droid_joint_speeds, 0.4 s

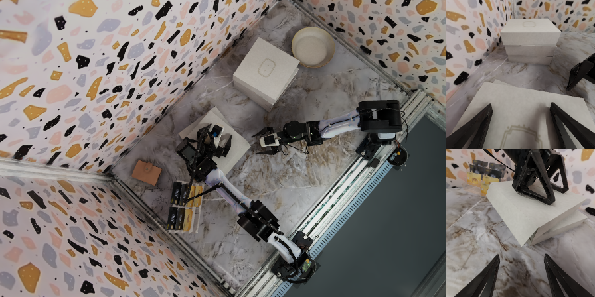R joints 39 119 51 44 -10 -10, 380 42 51, 59 71 -38, 79 -61 10, 69. L joints -6 140 114 -35 60 57, 524 102 101, 15 -89 -43, -99 -16 -1, 90. Camera 367 282 1164, 10 -13 -99, -79 -62 0

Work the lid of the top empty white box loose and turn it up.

[0.01, 0.10, 0.12, 0.03, -0.01, 0.07, 0.26, 0.00, 0.00, 0.00, 0.00, 0.00, 0.00, 0.05]
